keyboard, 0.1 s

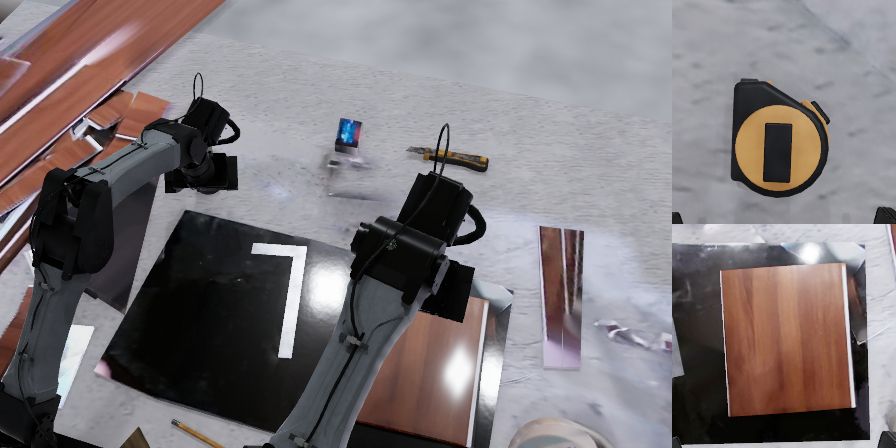R 100 722 458, 13 89 44, 96 0 -29, 92. L -262 983 870, -5 90 44, 100 2 8, 91. Camera 1035, 0 79 61, 100 0 0

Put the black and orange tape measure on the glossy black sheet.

-
